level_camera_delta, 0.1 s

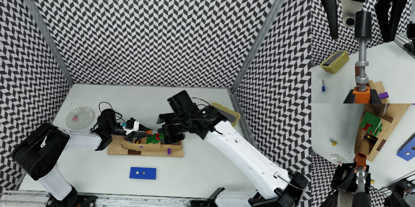R 28 568 340, -50 81 30, 20 44 -88, 65. L -21 629 367, 99 3 -9, -10 31 -95, 18. Camera 817, 1 76 65, 100 -1 0

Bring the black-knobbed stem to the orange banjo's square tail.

R501495500501500501501 L500500500500500500482
